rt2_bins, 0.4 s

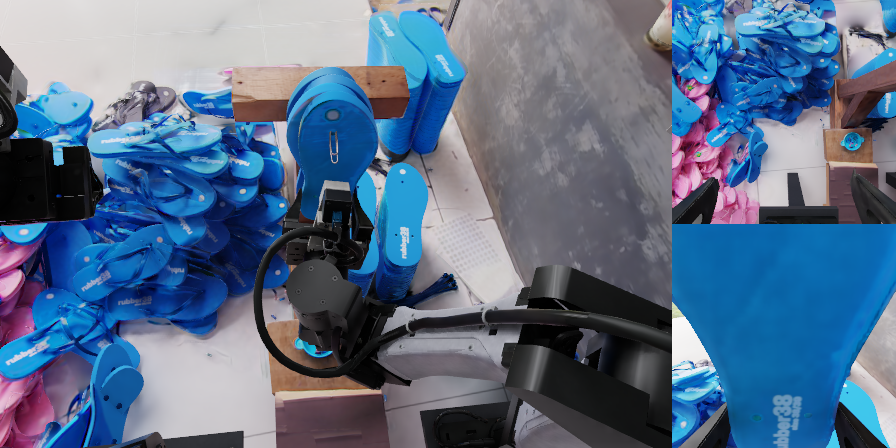R 324 -4 443, 99 -12 -6, -13 -99 -7, 70. L 271 285 579, 45 0 -89, 1 -100 1, 92. Camera 23 41 951, 46 -9 -88, -10 -99 5

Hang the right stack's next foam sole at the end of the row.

0 126 129 128 128 128 130 0 128 128 128 128 128 128 0
